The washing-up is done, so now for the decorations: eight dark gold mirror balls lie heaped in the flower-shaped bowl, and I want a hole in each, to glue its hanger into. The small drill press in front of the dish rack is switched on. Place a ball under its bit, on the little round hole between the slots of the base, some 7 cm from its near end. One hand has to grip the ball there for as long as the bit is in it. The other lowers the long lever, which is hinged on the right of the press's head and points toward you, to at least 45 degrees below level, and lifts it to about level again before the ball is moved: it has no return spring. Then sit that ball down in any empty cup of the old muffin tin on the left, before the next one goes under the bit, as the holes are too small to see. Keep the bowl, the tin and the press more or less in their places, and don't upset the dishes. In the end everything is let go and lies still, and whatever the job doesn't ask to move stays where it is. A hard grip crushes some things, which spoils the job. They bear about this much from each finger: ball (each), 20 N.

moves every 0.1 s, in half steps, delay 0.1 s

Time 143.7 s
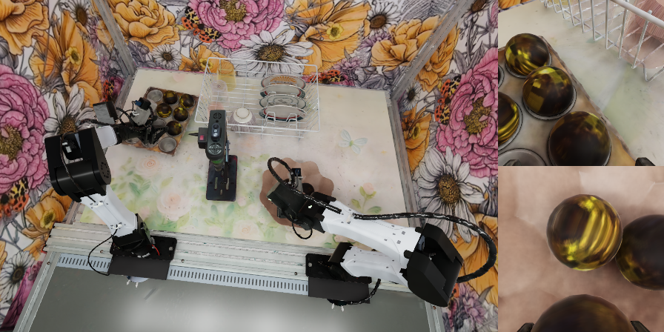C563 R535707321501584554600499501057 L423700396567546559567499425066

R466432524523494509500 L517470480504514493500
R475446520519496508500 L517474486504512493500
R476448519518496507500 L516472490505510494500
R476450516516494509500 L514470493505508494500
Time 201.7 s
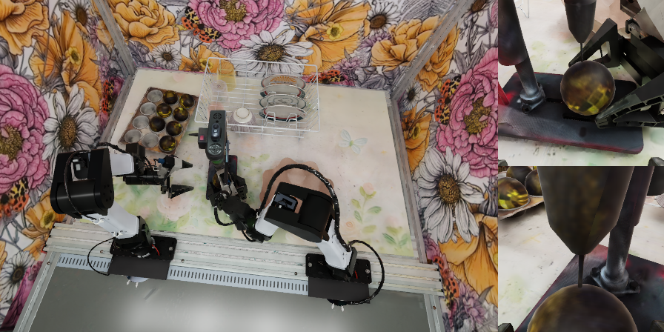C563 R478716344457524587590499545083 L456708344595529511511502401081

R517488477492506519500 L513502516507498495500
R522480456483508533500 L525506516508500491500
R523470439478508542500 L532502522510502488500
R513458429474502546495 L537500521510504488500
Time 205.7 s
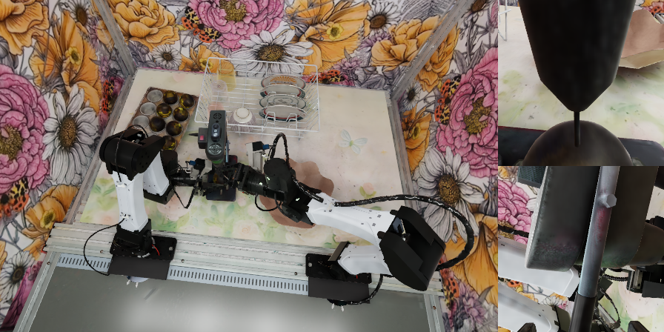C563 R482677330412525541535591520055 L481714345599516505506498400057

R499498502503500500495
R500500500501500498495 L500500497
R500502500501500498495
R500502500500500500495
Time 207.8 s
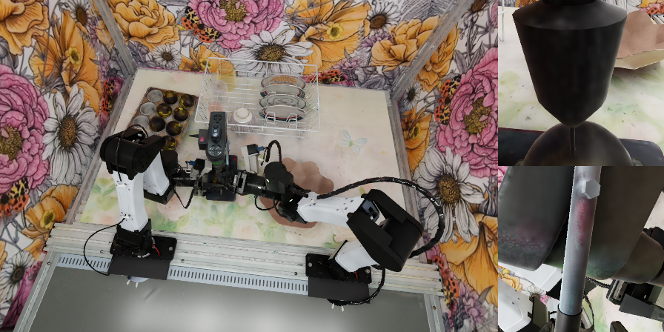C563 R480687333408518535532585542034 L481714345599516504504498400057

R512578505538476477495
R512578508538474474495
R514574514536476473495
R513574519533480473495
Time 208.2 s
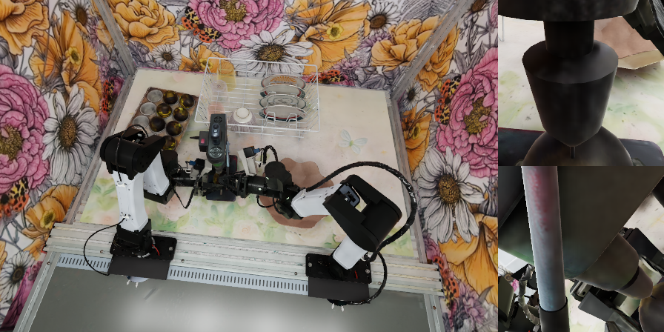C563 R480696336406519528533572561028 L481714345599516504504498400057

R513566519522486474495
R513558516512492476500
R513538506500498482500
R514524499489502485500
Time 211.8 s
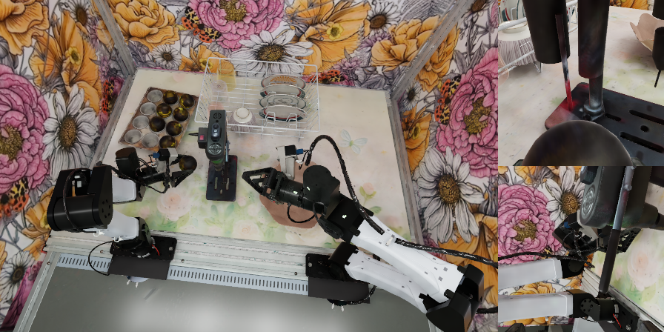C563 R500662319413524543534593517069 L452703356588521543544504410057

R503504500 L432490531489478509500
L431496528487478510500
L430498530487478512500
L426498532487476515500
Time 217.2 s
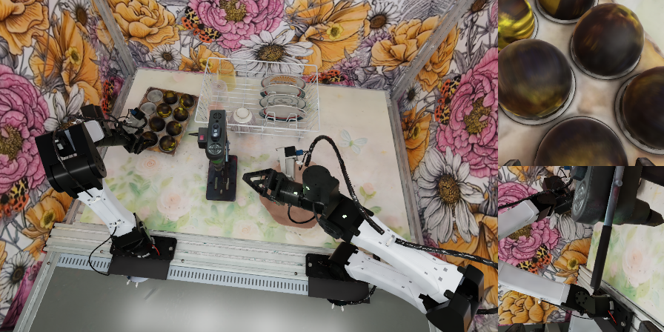C563 R501663318413526543535592516069 L410715389553570548567500426067

L502494494
L501480490497500497500
L496460486
L490440484501502498500
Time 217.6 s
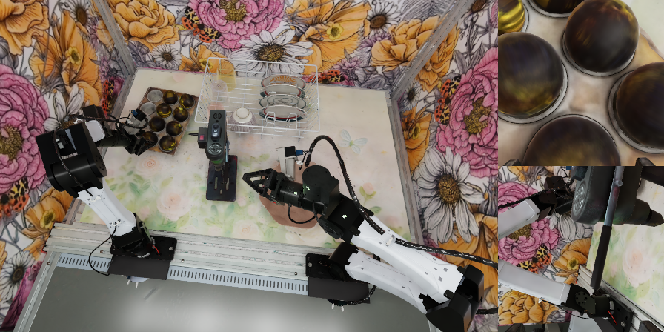C563 R501663318413526543535592516069 L410715388554571545566497425067

L485422477
L479410472507500501500
L479410466506498500500
L483414464
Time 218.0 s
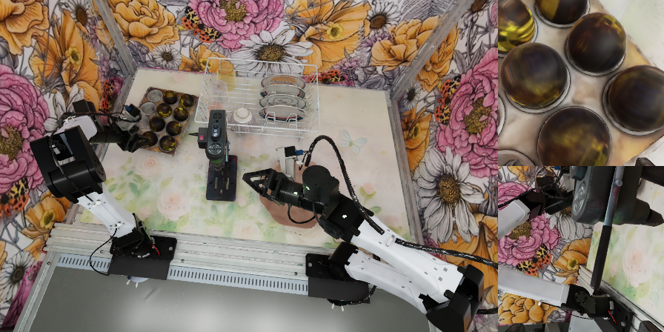C563 R501663318413526543535592516069 L407706386553571546566499425067

L492438472
L500462479
L509478484
L508482488
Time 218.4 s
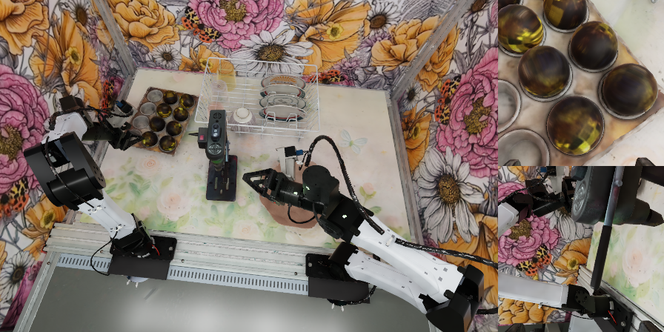C563 R501663318413526543535592516069 L405699383552572546567500426067

L505480494505500497500
L504480495505500497500
L503482497505500497500
L504488498505500497500
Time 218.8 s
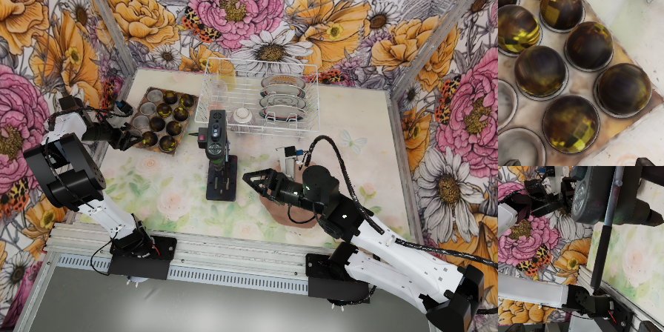C563 R501663318413526543535592516069 L405698382552572546567500425067

L504496498
L504500498
L501504498
L500504500
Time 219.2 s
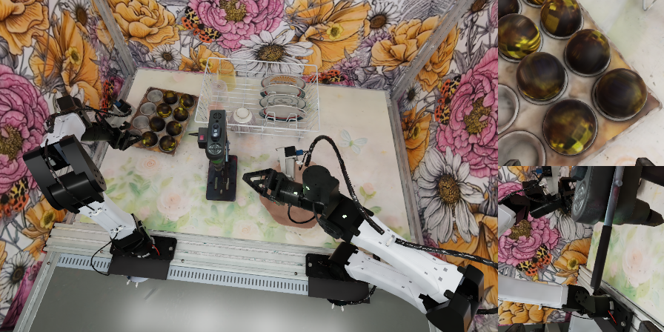C563 R501663318413526543535592516069 L406697382553570548567500425067

hold
hold
hold
hold
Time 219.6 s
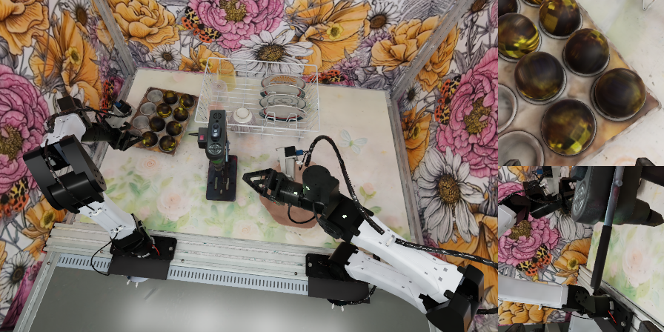C563 R501663318413526543535592516069 L406697382553570548567500425067

hold
hold
hold
hold
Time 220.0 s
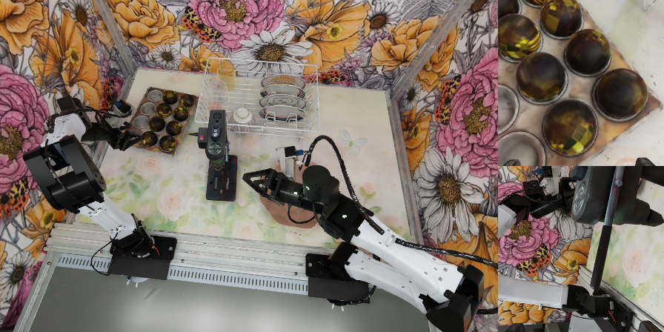C563 R501663318413526543535592516069 L406697382553570548567501425067

hold
hold
hold
hold
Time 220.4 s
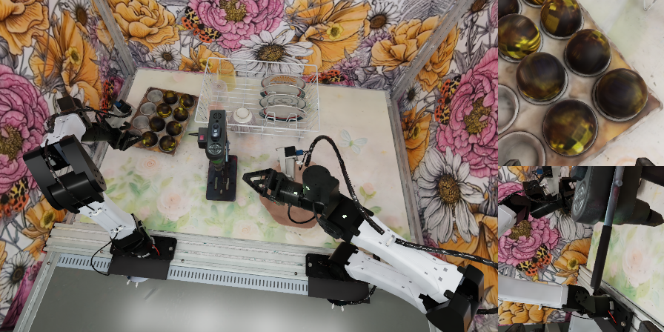C563 R501663318413526543535592516069 L406697382553570548567501425067

hold
hold
hold
hold
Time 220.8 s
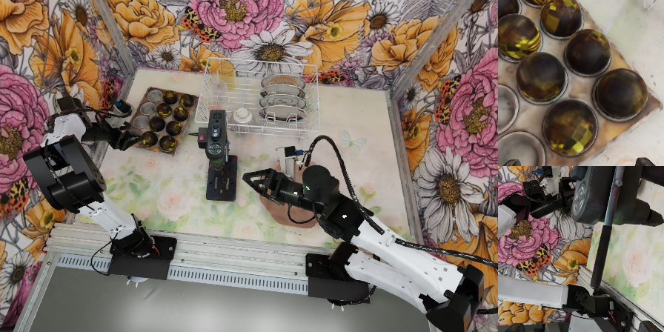C563 R501663318413526543535592516069 L406697382553570548567501425067

hold
hold
hold
hold
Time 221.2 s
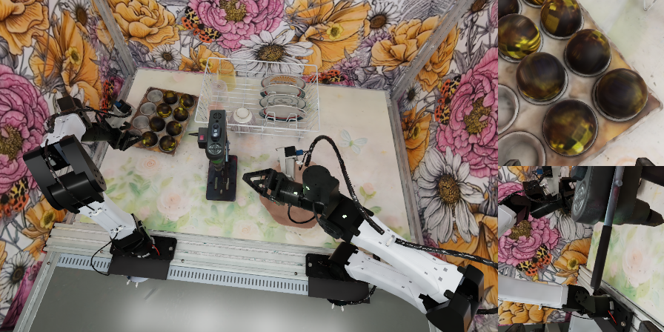C563 R501663318413526543535592516069 L406697382553570548567501425067

done
